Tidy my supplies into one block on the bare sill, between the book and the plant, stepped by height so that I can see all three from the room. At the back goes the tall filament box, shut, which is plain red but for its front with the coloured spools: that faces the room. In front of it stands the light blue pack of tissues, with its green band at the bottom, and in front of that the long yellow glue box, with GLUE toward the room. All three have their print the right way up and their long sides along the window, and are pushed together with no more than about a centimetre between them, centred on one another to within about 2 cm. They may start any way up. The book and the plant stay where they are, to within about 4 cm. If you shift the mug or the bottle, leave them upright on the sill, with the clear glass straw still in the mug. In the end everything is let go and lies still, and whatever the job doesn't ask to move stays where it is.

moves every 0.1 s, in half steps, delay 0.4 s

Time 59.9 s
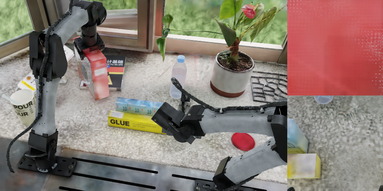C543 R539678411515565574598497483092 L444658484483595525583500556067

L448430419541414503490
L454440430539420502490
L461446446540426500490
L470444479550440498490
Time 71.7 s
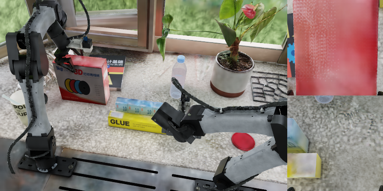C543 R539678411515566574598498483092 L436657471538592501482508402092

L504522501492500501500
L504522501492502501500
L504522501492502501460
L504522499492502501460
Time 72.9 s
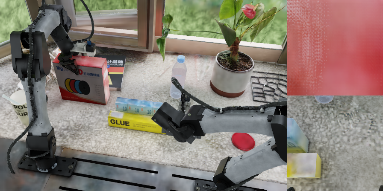C543 R539678411515566574598498483092 L437662471537593495483501401067

L502518502
L502518502
L504518501
L502518502
L504510499498502498490
L506502497500502498490
L507494495503502495490
L509486494505502493490
L509478492509502492490
L511470490511502492490
L510462488515502490490
L512454486516502489490
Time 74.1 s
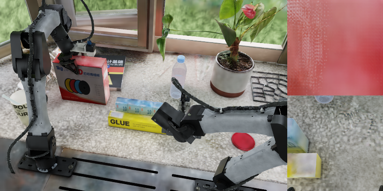C543 R539678411515566574598498483092 L437662471537593495483501401067

L509450482519502491490
L507446481519502491490
L504438477521502491490
L504432473521502493490
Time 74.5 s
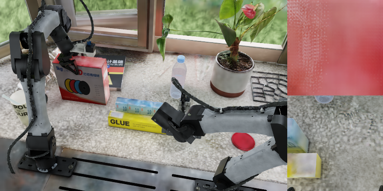C543 R539678411515566574598498483092 L437662470537593496483503401067

L507422470523502492490
L511412466523502492490
L524404472525500494490
L539398477529500493490
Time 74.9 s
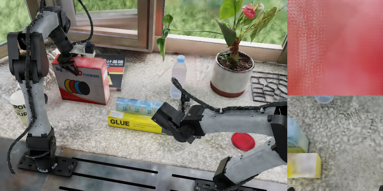C543 R539678411515566574598498483092 L437662469537593499483505402067

L561394486533498493490
L576392494535496488490
L585394502534494486490
L589396510534492484490
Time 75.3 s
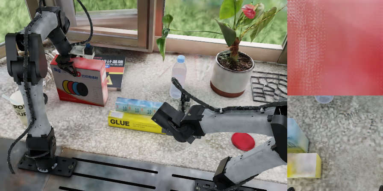C543 R539678411515566574598498483092 L436661466534594499483505402067

L589398512534492484490
L590396516534492484490
L592400517532492483490
L594406517529494481490
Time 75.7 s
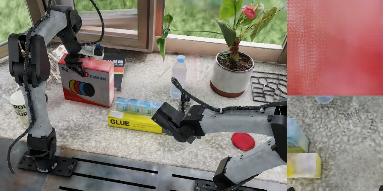C543 R539678411515566574598498483092 L446659464530595499482505402067

L596416517525494482490
L596424517521496480490
L596426515521496480490
L596422515521496478490
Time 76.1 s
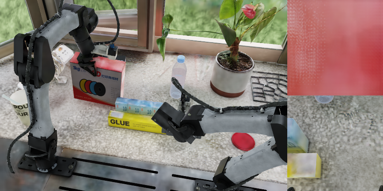C543 R539678411515566574598498483092 L459656462528596501482506402067

L595418511521496478490
L597416511520496476490
L596418507520496474490
L596422505518496475490
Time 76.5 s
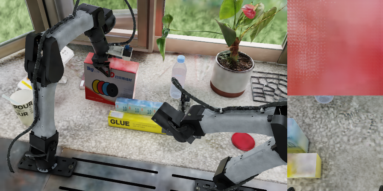C543 R539678411515566574598498483092 L472657461526597499482504402067

L589426502516498475490
L585428502514498473490
L575432502512498472490
L569438499508498472490
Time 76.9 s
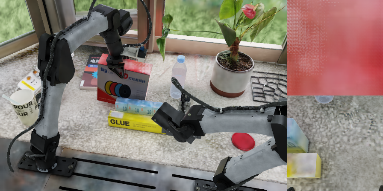C543 R539678411515566574598498483092 L485658460525597498482503402067

L558448497506498473490
L554458495504500475490
L544466497504502475490
L538472500506502477490
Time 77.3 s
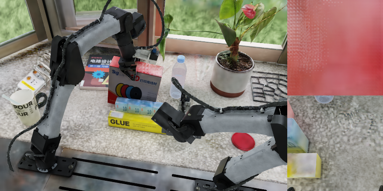C543 R539678411515566574598498483092 L495659459526597497482502402067

L535472500506502477490
L532468499507502479490
L526464498507502481490
L522460496507502483490
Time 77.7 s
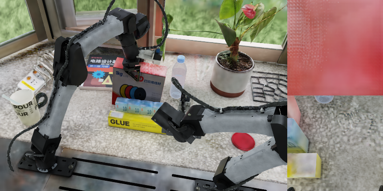C543 R539678411515566574598498483092 L499660459527596497484501401067

L522460496508504485490
L520460497508504485490
L520460497508504485490
L518460497508502485490
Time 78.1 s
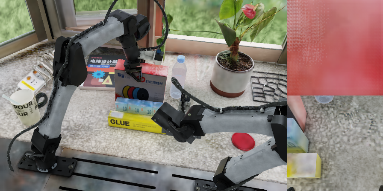C543 R539678411515566574598498483092 L500661459530595496484501401067

L514460500506502485490
L511462502506502487490
L509462505506500487490
L507462505508500489490
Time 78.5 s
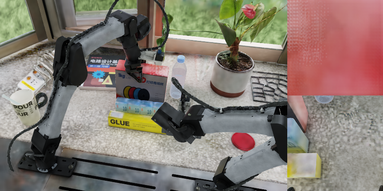C543 R539678411515566574598498483092 L501661459530595496483501401067

L505462507508500489490
L505464507509500490490
L505466505509500490490
L505474505507500493490
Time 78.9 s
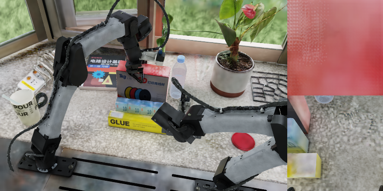C543 R539678411515566574598498483092 L502661458532595495482501402067

L505484505503500495490
L505496505
L503506504
L500514502
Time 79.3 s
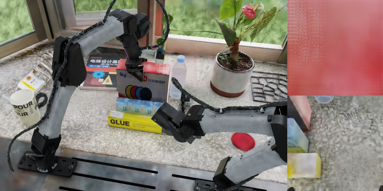C543 R539678411515566574598498483092 L503658458534594497482503402067

L498516500
L498516500
L497518505494500503490
L495520507488500504490
